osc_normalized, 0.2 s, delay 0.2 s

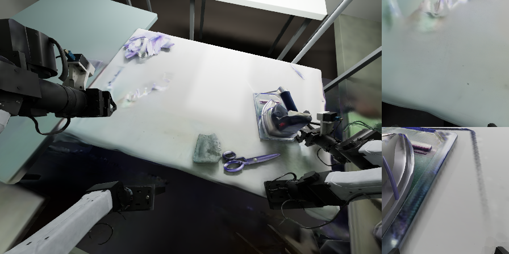R 260 -445 14, 84 22 -50, 24 -97 -1, 78. L 258 329 215, 41 0 -91, 1 -100 0, 70. Camera 38 78 562, 39 -3 -92, -4 -100 2

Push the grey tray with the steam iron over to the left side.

[-0.043, 0.123, -0.035, 0.123, 0.025, 0.028, -0.69, 0.000, 0.000, 0.000, 0.000, 0.000, 0.000, -0.49]
